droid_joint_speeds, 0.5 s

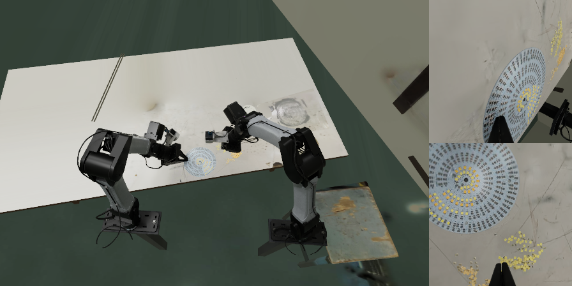R joints 35 115 80 -40 -18 -57, 318 -19 49, 1 39 -92, 100 7 5, 3. L joints -12 100 37 -8 43 -25, 270 139 14, 11 -71 -70, 5 -70 72, 0. Camera -182 4 1000, 48 1 -88, 6 -100 2

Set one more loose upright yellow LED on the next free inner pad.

[0.15, -0.14, -0.20, 0.20, 0.28, 0.83, 1.00, 0.00, 0.00, 0.00, 0.00, 0.00, 0.00, 1.00]
